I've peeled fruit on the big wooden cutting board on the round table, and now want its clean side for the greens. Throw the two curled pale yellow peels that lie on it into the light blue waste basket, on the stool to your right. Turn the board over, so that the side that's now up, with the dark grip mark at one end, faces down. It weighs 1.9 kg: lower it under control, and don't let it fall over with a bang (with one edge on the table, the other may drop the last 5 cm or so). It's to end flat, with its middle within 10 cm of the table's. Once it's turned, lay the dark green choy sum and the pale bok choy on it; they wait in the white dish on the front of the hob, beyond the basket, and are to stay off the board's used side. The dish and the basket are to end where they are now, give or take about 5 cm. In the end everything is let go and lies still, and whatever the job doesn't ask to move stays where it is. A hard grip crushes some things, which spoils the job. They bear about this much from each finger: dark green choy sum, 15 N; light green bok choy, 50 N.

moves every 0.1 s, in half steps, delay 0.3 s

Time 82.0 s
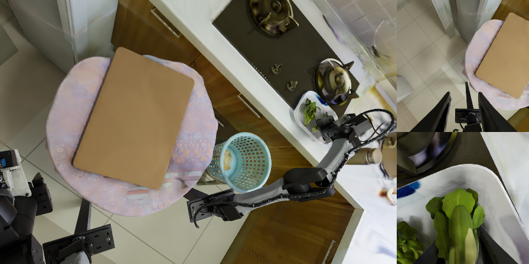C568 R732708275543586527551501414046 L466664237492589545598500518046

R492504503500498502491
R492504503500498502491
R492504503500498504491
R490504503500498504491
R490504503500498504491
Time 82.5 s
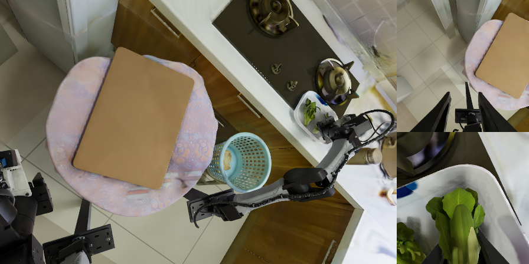C568 R733708275544586526550501414033 L466664237492589545598499518046

R490504503498498504495
R490504503498498504495
R492486501500498504495
R492466503500498502506
R486432497
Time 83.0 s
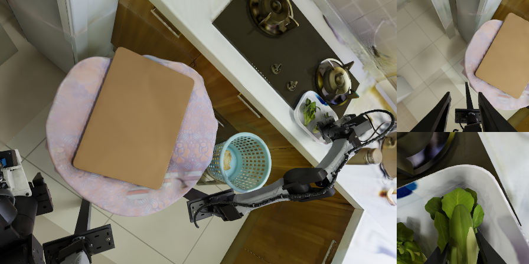C568 R733708275544586526550501414030 L466664237492589545598499518046

R481400492
R470370477
R466342465503504488500
R481364466504506483500
R497378472508506479500
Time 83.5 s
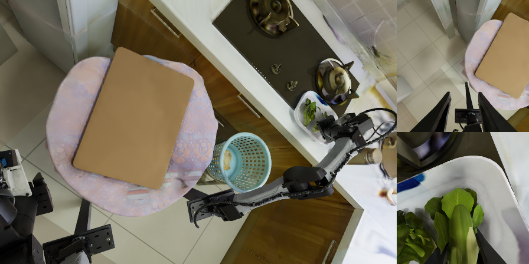C568 R728705275536590526552503415030 L466664237492589545598499518046

R510386483511506473500
R521390490513506471500
R525392493513506469500
R527394493513506469500
R526398495513506471500
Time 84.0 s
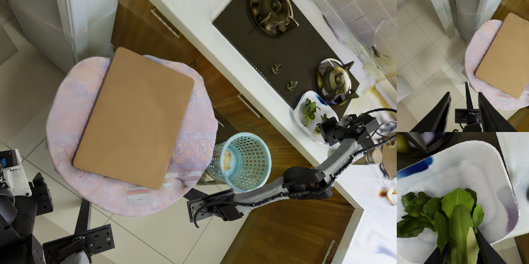C568 R722700271529593522553503415030 L466664237492589545598499518046

R524414496512504475500
R520446498508504481500
R514484499503502492500
R510512499
R504524500
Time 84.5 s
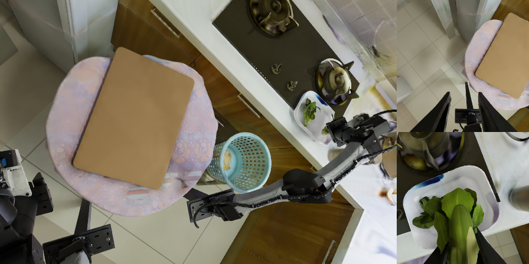C568 R723687272540588527553503415030 L466664237492589545598499518046

R502524498496502504500
R502524498496500504500
R502520500
R502514500
R502510502
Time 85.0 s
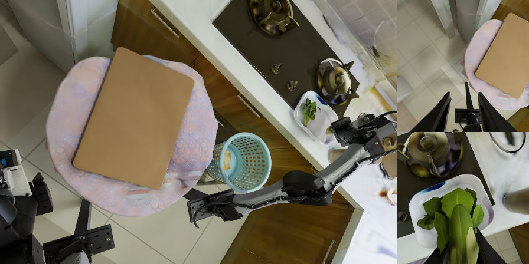C568 R724684272543586528552502415030 L466664237492589545598499518046

R500510502
R500510502
R500504502
hold
hold
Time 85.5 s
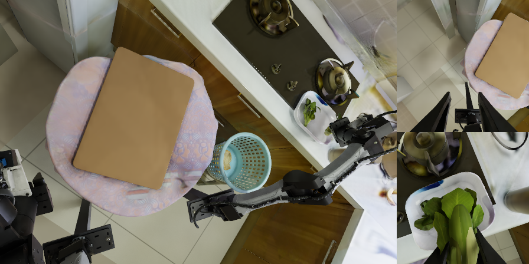C568 R724686271542586527552502414030 L466664237492589545598499518046

hold
R498496500
R498494500
R470496505500492500500
R441496510500484500500
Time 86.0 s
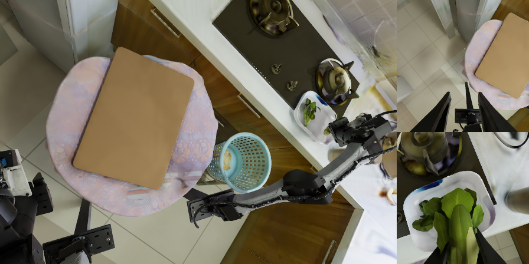C568 R725687271542587527552502414030 L466664237492589545598499518046

R415494512500476500500
R404466521505470493500
R405448531513466487500
R430450527513474487500
R432464523511474491500
R428474523507472493500
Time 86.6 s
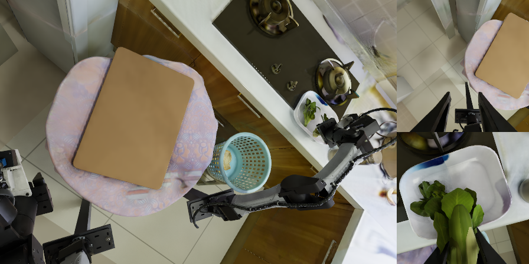C568 R713692271535590526559501419030 L466664237492589545598499518046

R410484521506470495500
R424478520506474495500
R421474518507474493500
R419474516509472493500
R405482515506470495500
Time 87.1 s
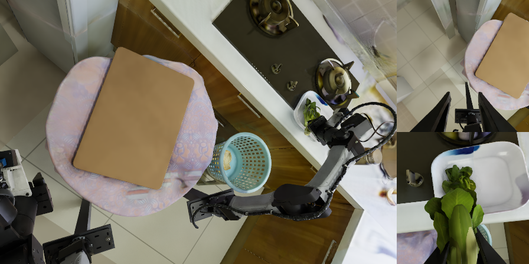C568 R698690274531589533571501429030 L466664237492589545598499518046

R421480516508474497500
R423478518508474497500
R419486514508472497500
R405490513506470497500
R419486512506474497500
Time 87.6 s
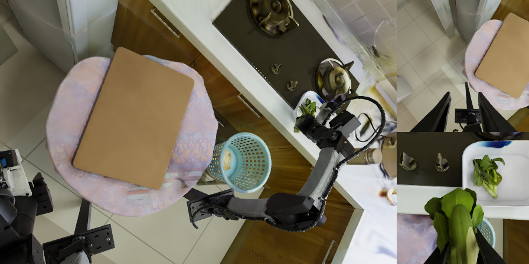C568 R684689277527588539581501441030 L466664237492589545598499518046

R421484514508474497500
R421488512506474497500
R404496509504470500500
R419494510506474499500
R420494508506474499500
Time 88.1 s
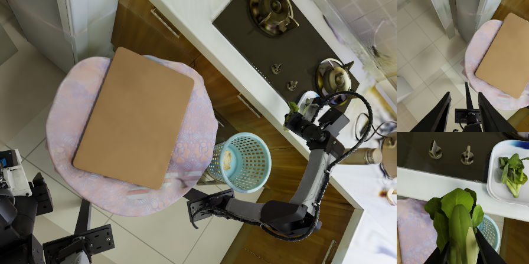C568 R670689280521588543589501454030 L466664237492589545598499518046

R418496508506474499500
R406498509506470499500
R420496508506474499500
R424498507506476499500
R422500508506474499500
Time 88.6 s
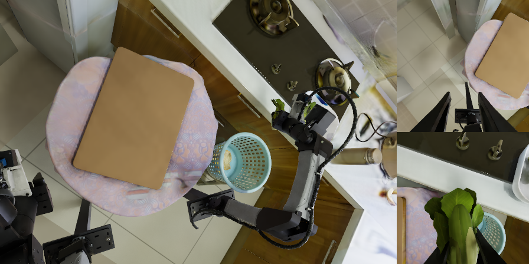C568 R655690282514588545595502468030 L466664237492589545598499518046

R408506509506470499500
R422502506506474499500
R426502505506476499500
R422504508508476499500
R410508507506472499500
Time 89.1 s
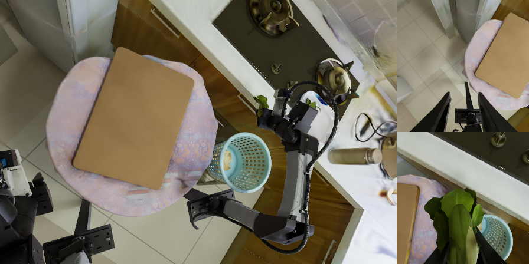C568 R639692285506588547599502485030 L466664237492589545598499518046

R426504505506476499500
R430504505506476501500
R428508505506476501500
R414516506506472501500
R424512503506474501500
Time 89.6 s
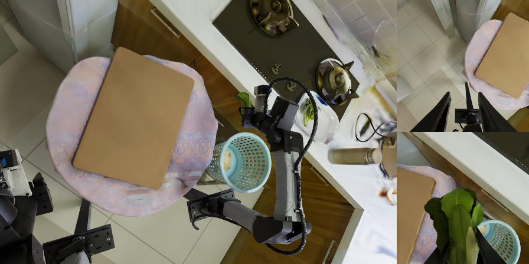C568 R624695287498588547600502501030 L466664237492589545598499518046

R428514505504476502500
R426518507504474502500
R414528508504472502500
R428530505500474502500
R430534505500476502500
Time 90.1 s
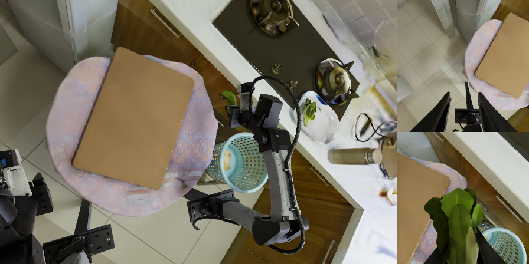C568 R611697289491587548599502515030 L466664237492589545598499518046

R429532509500474502500
R417534510502470502500
R426530505500474502500
R428528505502474502500
R426528505502474502500
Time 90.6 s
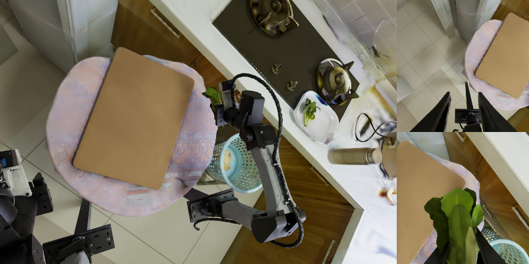C568 R597702291484587547595501530030 L466664237492589545598499518046

R412532507502470502500
R428528505500474502500
R428524507502474504500
R425516513504474504500
R411516517507470505500
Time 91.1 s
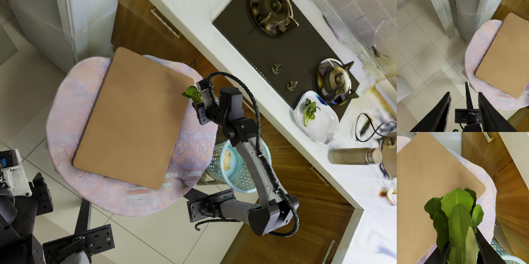C568 R583709293477588542589501545030 L466664237492589545598499518046

R423508514507474505500
R427518511505476506500
R429526513505480506500
R425532515505480506500
R426542507505482506500
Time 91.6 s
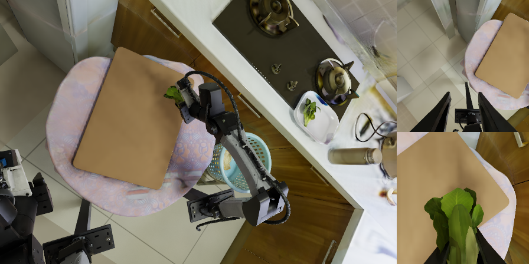C568 R570716294471588537581502558030 L466664237492589545598499518046

R438540508505488506500
R451534509507492505500
R459532508504496504500
R470522503
R480520500
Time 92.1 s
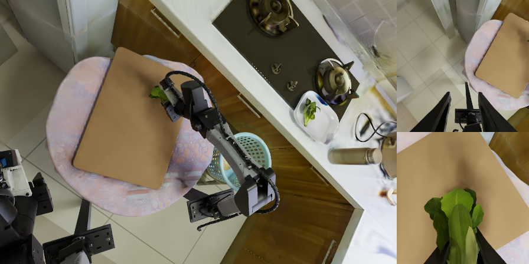C568 R559724296468588535576502565030 L466664237492589545598499518046

R486520501
R490522501
R489528495
R491528491
R491530489
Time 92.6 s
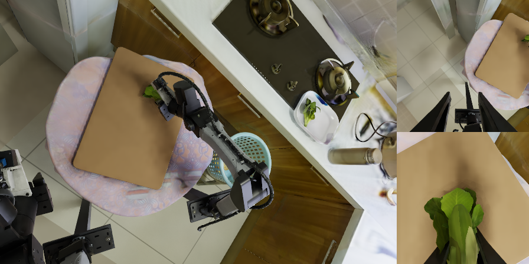C568 R555728297466587536575502567030 L466664237492589545598499518046

R493530489
R495528488
R497522488
R497516488
R497514488
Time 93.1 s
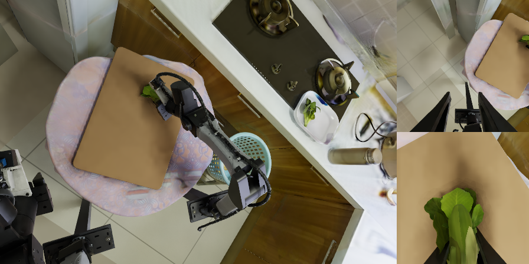C568 R553731298466586537575501567030 L466664237492589545598499518046

R497514486
R497516486
R499514488
R501510490
R501510490
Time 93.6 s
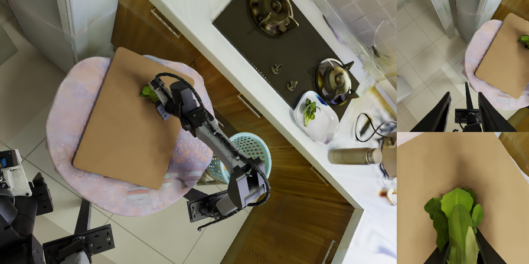C568 R553732298466586537575501566030 L466664237492589545598499518046

R503508490
R503508490
R503508490
R503508490
R503508490
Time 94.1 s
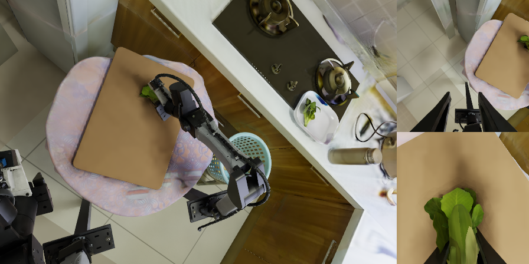C568 R553733298465586538575501566030 L466664237492589545598499518046

R503508490
R503506490
R503506490
R503506490
R503506492
R501506492
R501504494
R501504494
R501504494
R501504494
R501504494
R501504494
R501504494
R501504494
R501504494
R501504494
R501504494498498500540
R501504494498498500540
R500500500500500502540
R510500515504504502525
R512500517504504500517
R514502521506506499505
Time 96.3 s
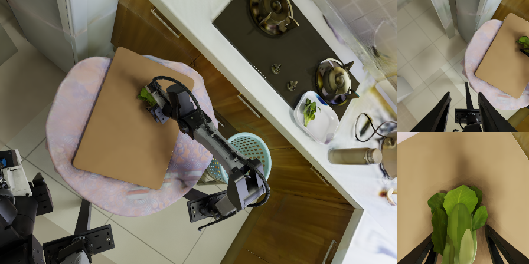C568 R551733295464587534573503568073 L466664237492589545598499518046

R514502521506506499500
R514502521506506499500
R514502521504506500500
R518480516504506500500
R521458512504506500500
R525420508506506499500
R529384505506506501500
R539354510512510503500
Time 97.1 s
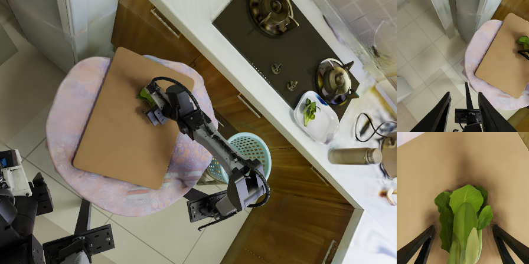C568 R550733294463587533572504569093 L466664237492589545598499518046

R517360530523508510500
R526348538529510511500
R540368538527512509500
R558378541527516507500
R569384544531518507500
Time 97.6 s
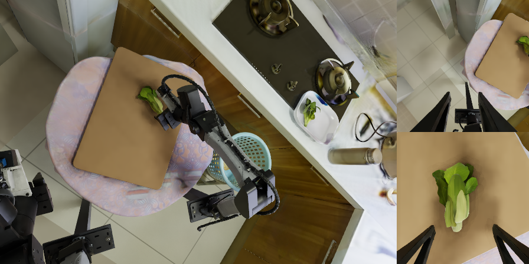C568 R560724288471592526576505565093 L466664237492589545598499518046

R542396544531512509500
R542402540531510507500
R550410537531510505500
R564406536531512505500
R550410539531510505500
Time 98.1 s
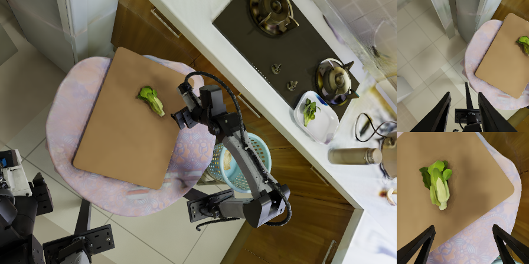C568 R574715288475592529583505556093 L466664237492589545598499518046

R550410537530508503500
R554412535530508503500
R566406536532512503500
R552406541534510503500
R552406539534508501500
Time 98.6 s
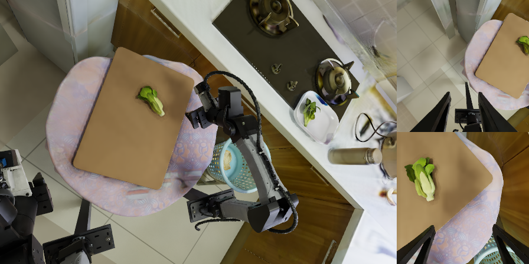C568 R586710287479593531588504548093 L466664237492589545598499518046

R556408539532508501500
R570402539534510499500
R557400545536508500500
R555396545538508498500
R560398542536508498500
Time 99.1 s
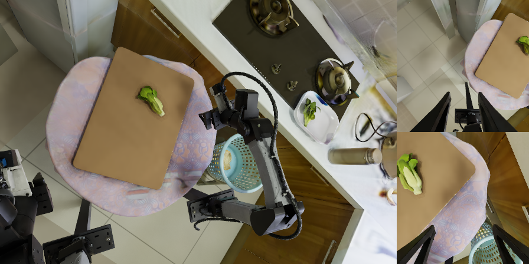C568 R599707286484593532592503539093 L466664237492589545598499518046

R574398541536510497500
R560404542536508497500
R558404541536506497500
R562406540536506497500
R578402539538510494500
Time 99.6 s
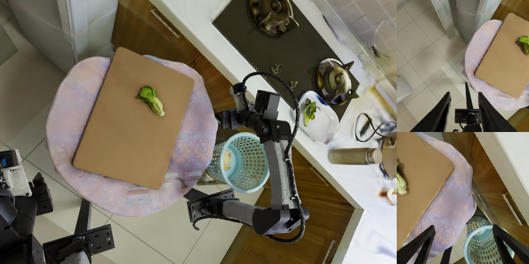C568 R614702286489593534596501529093 L466664237492589545598499518046

R564408540538508494500
R562412540535506493500
R566412540535506493500
R582410540535510491500
R568420540533508491500
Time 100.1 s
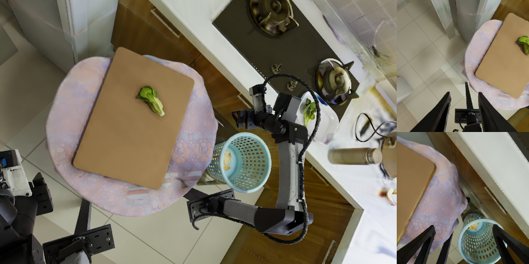C568 R627698285493593536598500519093 L466664237492589545598499518046

R568428540531506491500
R574434539529506489500
R588434540529510489500
R574434541529508489500
R574434541529506487500
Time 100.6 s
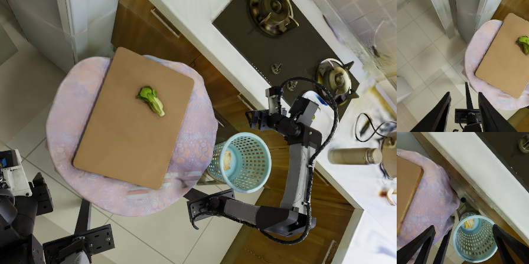C568 R640694284498592539599498511093 L466664237492589545598499518046

R580434538529506487500
R594434539531510485500
R580436536529508485500
R578436537529506485500
R586436538529506483500
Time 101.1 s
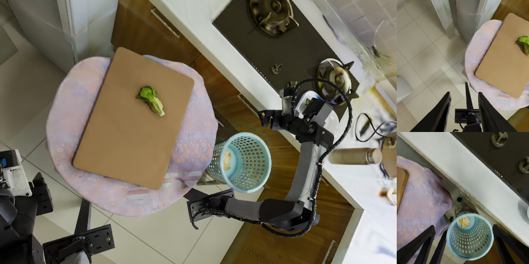C568 R652693284502592539600497502093 L466664237492589545598499518046

R600436538529510483500
R584440534529508483500
R584440534526508481500
R588438534526508481500
R606436538528510479500
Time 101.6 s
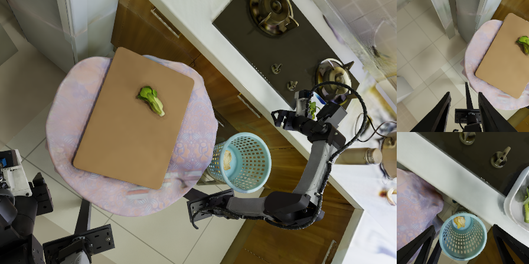C568 R669693283508592539599496490093 L466664237492589545598499518046

R590440533526508479500
R589442529524508480500
R591438531524508478500
R604436534526510477500
R591440527524510478500
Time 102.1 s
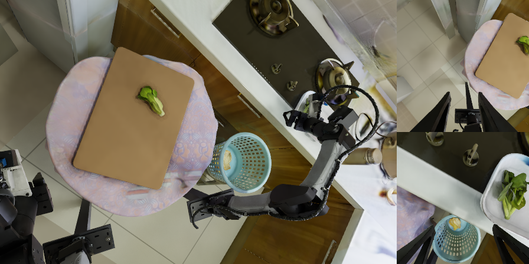C568 R682693281512591539598495481093 L466664237492589545598499518046

R583440524522508478500
R573440527522506478500
R571436529522506478500
R567438528520506478500
R563440524520506478500
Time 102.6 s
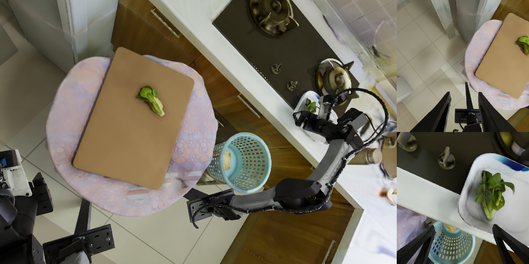C568 R694694281516591539596494474093 L466664237492589545598499518046

R557440525520504478500
R553442525520504478500
R553440527520504478500
R553440525520504478500
R553440525520504478500
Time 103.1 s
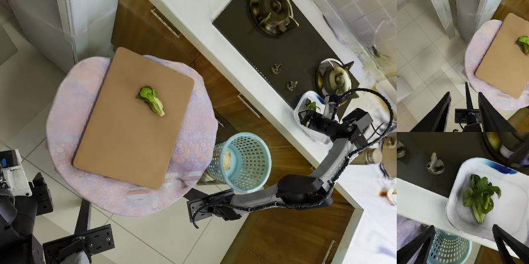C568 R701693282518590539595493470093 L466664237492589545598499518046

R547440524518504478500
R543440524518502478500
R537440527518502478500
R535440525520502478500
R535440525520502478500
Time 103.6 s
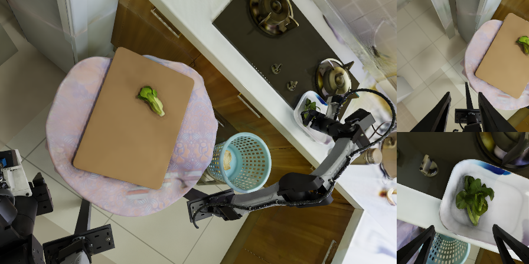C568 R704694282519590539595493469093 L466664237492589545598499518046

R535440527520502478500
R535440525520502478500
R530448523516502480500
R522464516513502487500
R513474509509500491500
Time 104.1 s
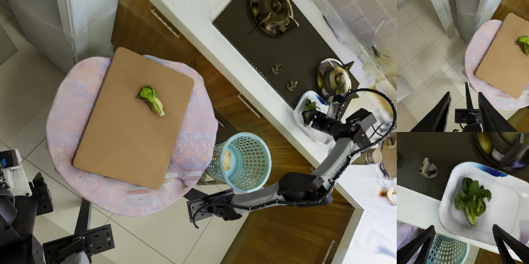C568 R705692282522589541595491469093 L466664237492589545598499518046

R507484505506500495500
R500488502
R496490500
R496492500
R496492500
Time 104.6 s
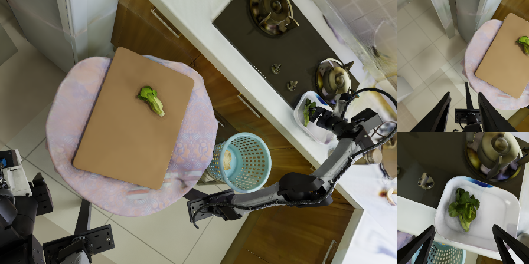C568 R709688285528585545593487467093 L466664237492589545598499518046

R496492500
R496492500
R496494500
R496498500
R496502500
R496504500
R496504500
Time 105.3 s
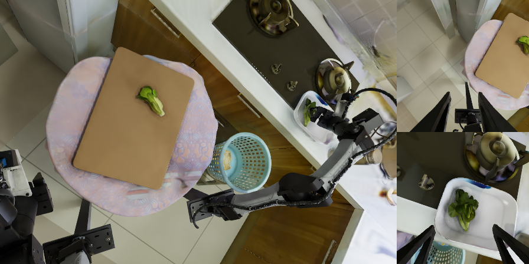C568 R709686285529584546593486467093 L466664237492589545598499518046

R498504498
R498504498
R498504498
R498504498
R498504498
hold
R502518504495500494500
R505532510495500488500
R514554517492500483500
R523566526492498477500
R534562537496498478500
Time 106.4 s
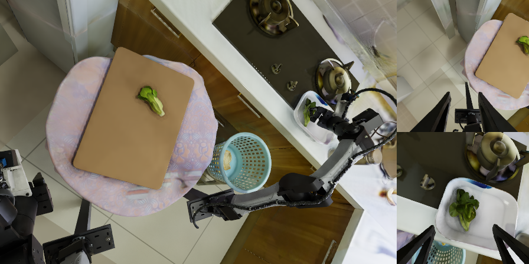C568 R709687285528584546593487467093 L466664237492589545598499518046

R540552536498500482500
R541538530500500484500
R539552526497500490500
R534562523493500495500
R530566519492500497500
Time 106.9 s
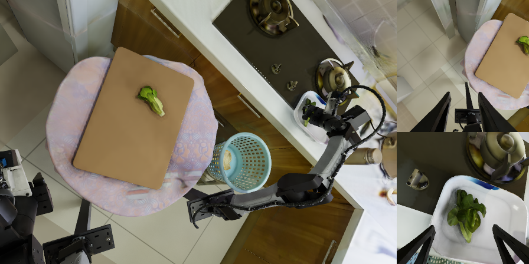C568 R710695288534583545592480468093 L466664237492589545598499518046

R528554517494500497500
R526540516495500494500
R528532517497500494500
R530536517497500494500
R530542517496500496500
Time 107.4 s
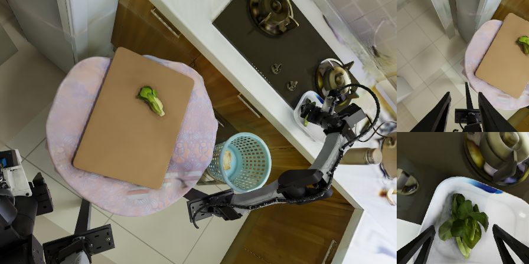C568 R713701290534583544592479467093 L466664237492589545598499518046

R527548513494500497500
R523542510494500497500
R519536506496500496500
R519532506496500496500
R519530506496500496500
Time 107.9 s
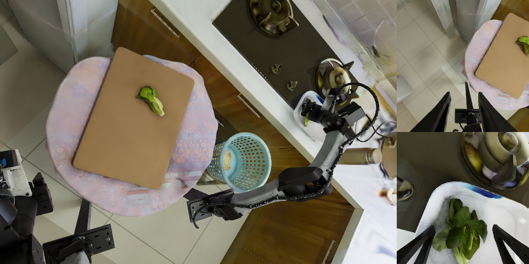C568 R715702292535582544592479467093 L466664237492589545598499518046

R517532504496498496500
R517532504496498496500
R515530505
R508524501
R504510500
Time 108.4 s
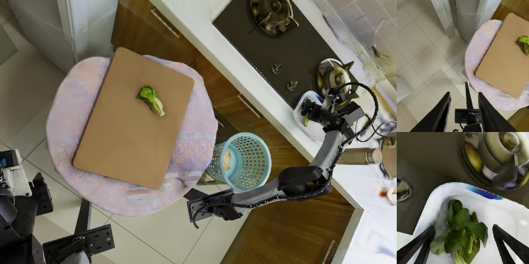C568 R716702293535582545592478467093 L466664237492589545598499518046

R502506498
R500506498
R498506498
R498506498
R498506498
